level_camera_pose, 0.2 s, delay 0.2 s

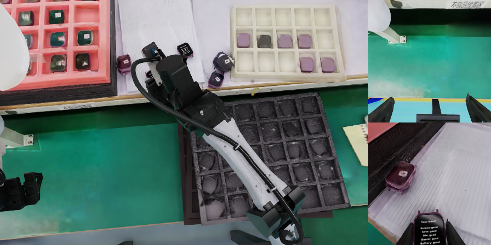R -77 673 338, -48 60 64, 81 1 59, 39. L -374 633 62, -5 89 46, 99 0 10, 92. Camera 949, 0 95 30, 100 0 0
R481668335452560564581501559039 L406658265495589546599500510092

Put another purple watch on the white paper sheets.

R479668335451559564579499561028
